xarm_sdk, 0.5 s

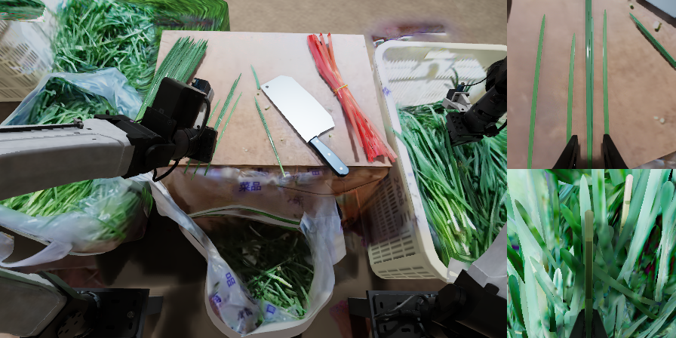R 406 -515 -72, -8 1 -100, -1 -100 -1, 7. L 349 119 39, 55 -19 -81, -31 -95 2, 25. Camera 40 11 561, 41 0 -91, 1 -100 0
right.set_servo_cartesian([405.5, -515.1, -71.8, -179.6, 4.5, -0.4])
right.set_gripper_position(63)
left.set_servo_cartesian([349.1, 118.9, 38.9, 178.6, -35.5, -17.2])
left.set_gripper_position(229)

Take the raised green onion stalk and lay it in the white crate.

right.set_servo_cartesian([404.8, -514.7, -71.7, -179.5, 4.6, -0.3])
right.set_gripper_position(284)
left.set_servo_cartesian([348.7, 119.2, 33.6, 178.8, -34.4, -17.4])
left.set_gripper_position(230)
